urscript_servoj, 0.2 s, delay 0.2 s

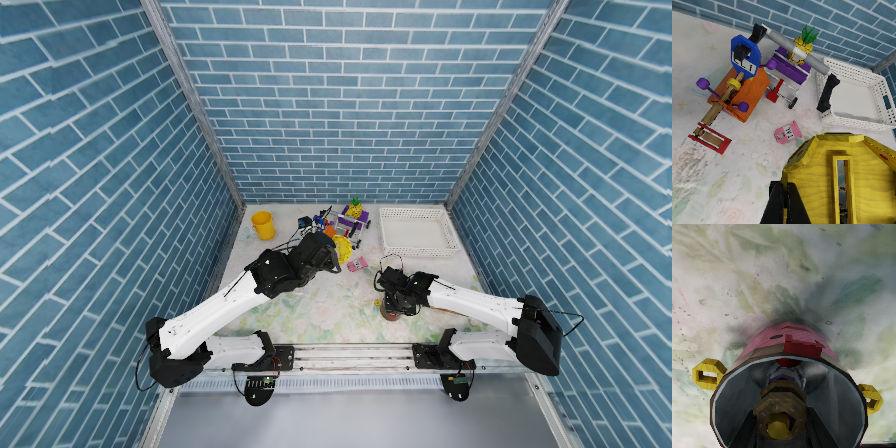R joints 50 72 44 -54 6 58, 149 -147 64, 15 4 -99, -14 -99 -6, 33. L joints -56 66 78 -56 -28 -53, 230 102 310, 74 -26 -62, -2 -93 37, 4. Camera -138 74 864, 65 -1 -76, -1 -100 1
servoj([0.8780, 1.2609, 0.7647, -0.9391, 0.0995, 1.0151]) # right
rq_move(163) # right
servoj([-0.9859, 1.1489, 1.3552, -0.9803, -0.4882, -0.9214]) # left
rq_move(244) # left

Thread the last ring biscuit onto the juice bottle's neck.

servoj([0.8686, 1.2868, 0.8009, -0.9913, 0.0827, 1.0004]) # right
rq_move(192) # right
rq_move(255) # left
